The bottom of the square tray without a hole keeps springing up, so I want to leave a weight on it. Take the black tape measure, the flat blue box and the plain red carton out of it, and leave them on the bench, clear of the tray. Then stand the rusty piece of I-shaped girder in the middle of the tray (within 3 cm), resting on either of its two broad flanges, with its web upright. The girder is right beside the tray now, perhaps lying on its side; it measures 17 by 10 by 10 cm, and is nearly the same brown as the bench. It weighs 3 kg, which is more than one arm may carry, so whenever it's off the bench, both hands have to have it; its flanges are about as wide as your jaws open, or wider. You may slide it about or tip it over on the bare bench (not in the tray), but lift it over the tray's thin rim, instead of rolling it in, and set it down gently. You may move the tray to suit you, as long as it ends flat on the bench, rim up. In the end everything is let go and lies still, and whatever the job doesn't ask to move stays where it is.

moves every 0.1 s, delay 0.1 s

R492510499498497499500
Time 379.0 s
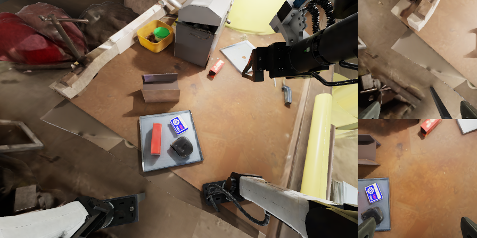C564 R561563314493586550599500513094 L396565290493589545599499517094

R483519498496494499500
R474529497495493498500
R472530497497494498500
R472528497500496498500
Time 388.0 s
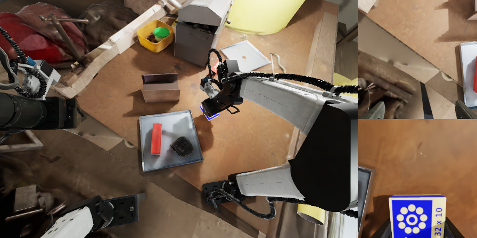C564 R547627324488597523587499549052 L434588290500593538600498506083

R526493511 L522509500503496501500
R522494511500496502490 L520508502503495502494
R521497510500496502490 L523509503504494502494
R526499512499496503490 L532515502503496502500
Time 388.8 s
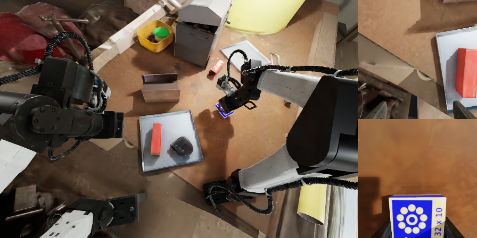C564 R565633329488597519587501549052 L458601289501594535600499500077

R501508508503498502490 L531519506502494501494
R500508505502499502490 L531521507502494501500
R498506502501500503490 L532522506502494500500
R498504500 L533522506502495500500
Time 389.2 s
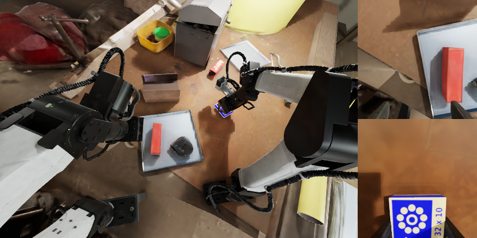C564 R566636331488597521586499551052 L470608289501594533600499499072

R498502499 L532521507502495500500
R498500499 L521514507502495501500
R498500498 L517513507503495501500
R498501498 L514513506503495501500
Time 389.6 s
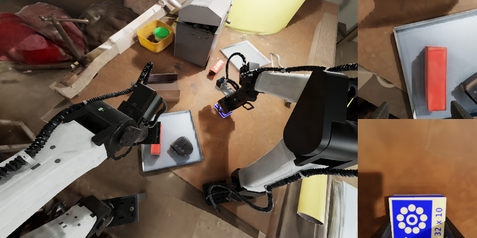C564 R566636331488597521586500551052 L480614290502595532600499499072

R498500498 L515514504502496501500
L513514503501497501500
L509511504501497501500
L505511503502497501500
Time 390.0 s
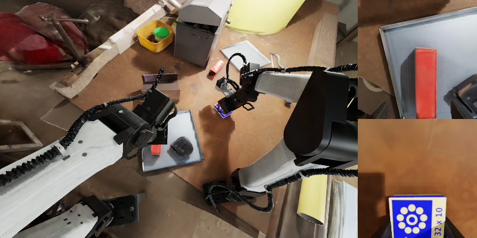C564 R565636331486597521586502550052 L486618290502595532600498499072

L502511503502497502500
L501511502501498502500
L501510502501498502500
L500510502
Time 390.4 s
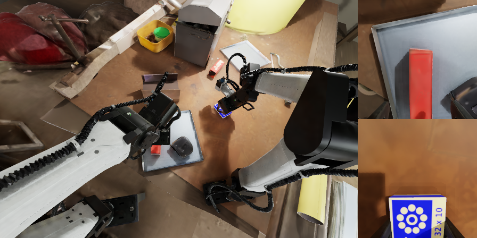C564 R565636331486597521586502550052 L487620291502595532600498500072

L500510501
L499507501
L498505501
L497503501
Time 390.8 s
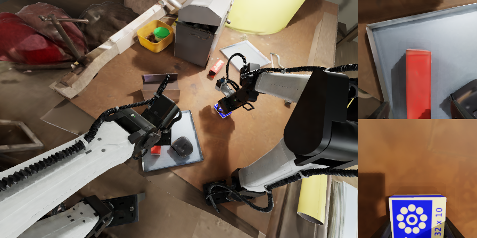C564 R565636331486597521586502550052 L488622291503595532600497500072

L497503500501498502500
L496503499501498503500
L496503499501499503500
L497502500
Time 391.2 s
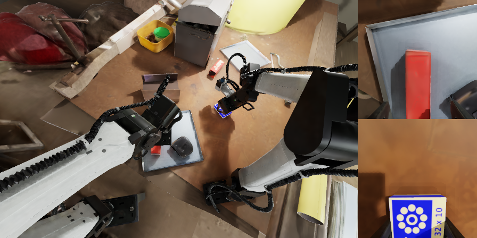C564 R565636331486597521586502550052 L488623291502594533600498500072

L498501501
hold
hold
hold
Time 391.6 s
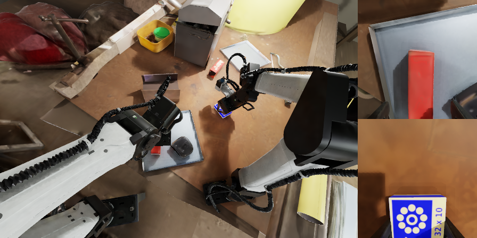C564 R565636331486597521586502550052 L487623291500594533600500501072

hold
R501500500500500500531 L501510498
R501500500500500500532 L502518497
R500500500500500500523 L502520496
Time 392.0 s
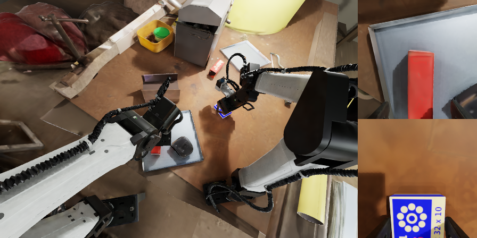C564 R565636331486597521586502550081 L487625290500594533600500500072

L502517499
L503512502
L503511503
L502511502
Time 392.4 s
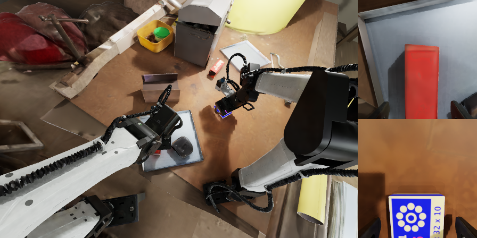C564 R565636331486597521586502550082 L487631289499595532600501500072

L502508502
L502507502
L502507502
L501509501
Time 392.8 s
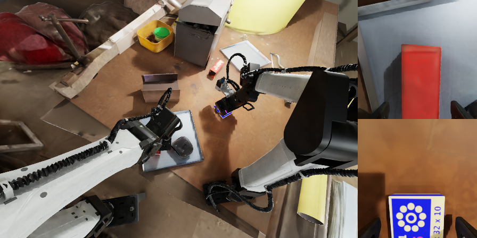C564 R565636331486597521586502550082 L487633290500594533600500500072

L500508500
L500505501
L501502501
hold
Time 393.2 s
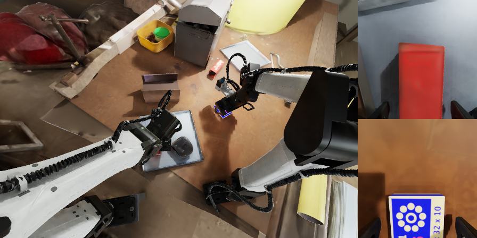C564 R565636331486597521586502550082 L487635290500594533600500500072

hold
hold
hold
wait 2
L500500500499500500460
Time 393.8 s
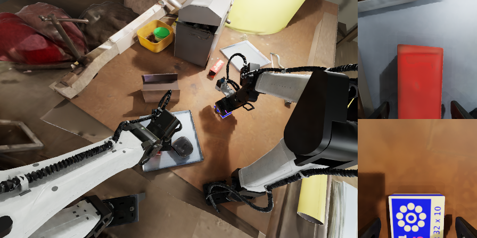C564 R565636331486597521586502550082 L488636290500594533600500500072

L500500500499500500460
L500500500500500500467
L500499500500500499482
L500499500500500499482
